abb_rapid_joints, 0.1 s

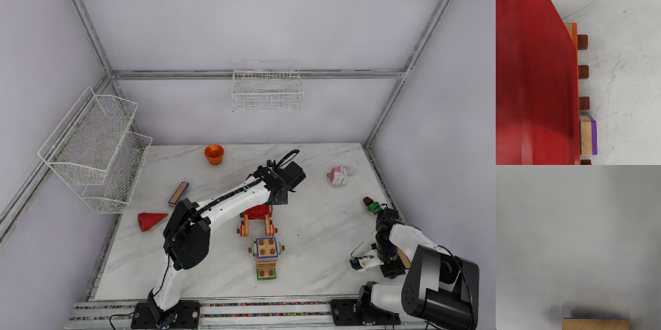R joints -21 75 30 -46 24 -113, 127 -428 23, -17 -37 -91, 98 0 -18, 55. L joints -52 118 106 -59 -23 -48, 343 -26 152, 50 0 -87, 0 -100 -1, 28. Camera -127 62 878, 65 -1 -76, -2 -100 0
T_ROB_R: MoveAbsJ [-21.5,74.6,30.4,-46.5,24.1,-113.0], vmax, fine, tool0;
T_ROB_R: g_MoveTo 55.4;
T_ROB_L: MoveAbsJ [-51.8,117.6,106.1,-59.3,-23.5,-48.0], vmax, fine, tool0;
T_ROB_L: g_MoveTo 28.1;

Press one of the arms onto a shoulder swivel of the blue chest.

T_ROB_R: MoveAbsJ [-21.4,75.1,30.5,-45.3,24.2,-112.9], vmax, fine, tool0;
